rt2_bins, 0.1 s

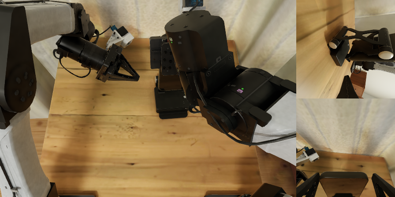R 349 -60 197, 86 6 -51, 8 -100 2, 94. L 323 43 74, -27 -87 -41, -13 -39 91, 0. Camera 60 19 564, 38 -2 -92, 0 -100 2

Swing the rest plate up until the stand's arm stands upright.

0 123 127 136 128 128 128 0 128 128 128 128 128 128 255
